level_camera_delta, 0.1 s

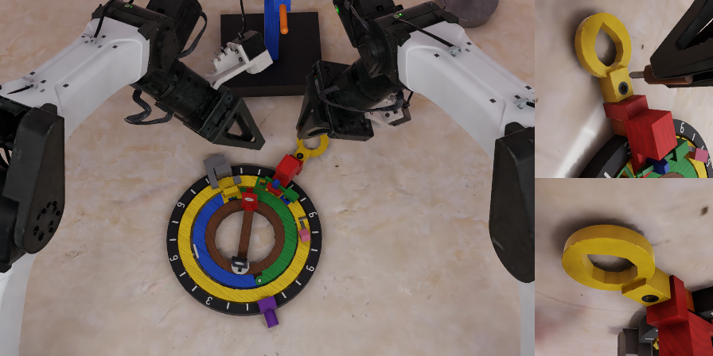R 56 773 395, -51 86 -4, 17 5 -98, 10. L -24 776 383, 71 66 -24, 43 -68 -59, 30. Camera 845, 0 92 39, 100 0 0

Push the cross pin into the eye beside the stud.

R501513488494499500490 L500500500500500500499
